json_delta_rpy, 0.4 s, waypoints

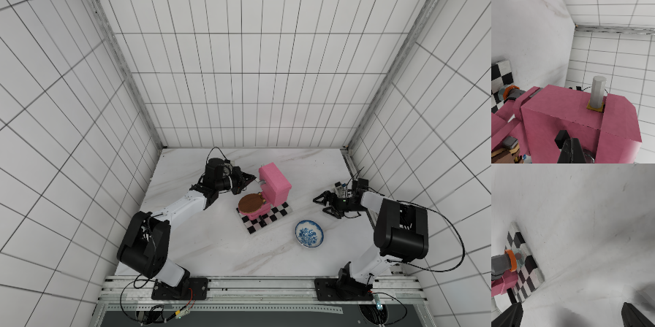R 328 -287 50, 35 61 -71, -22 -68 -70, 84. L 365 33 218, 43 -85 -31, 18 -26 95, 0. Camera -119 57 882, 64 1 -76, 0 -100 0

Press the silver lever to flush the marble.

{"right": {"position": {"x": 0.0, "y": 0.0, "z": 0.2}, "grip": 0.91}, "left": {"position": {"x": -17.7, "y": 33.8, "z": 65.0}, "rotation": {"roll": -1.8, "pitch": -4.0, "yaw": -0.4}, "grip": 0.01}}
